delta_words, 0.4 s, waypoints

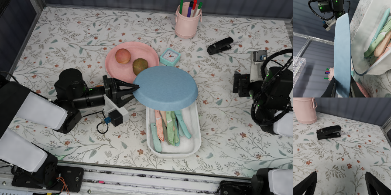R 340 610 448, 7 42 91, 99 -16 0, 80. L -35 576 358, 97 9 24, -2 95 -30, 22. Camera 703, 0 87 50, 100 0 0

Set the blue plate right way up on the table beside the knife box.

R left 32 up 18 near 13 tipaway 1 ccw 14 tipright 12 close 10 L left 21 up 41 away 29 tipnear 22 ccw 4 tipright 4 close 7
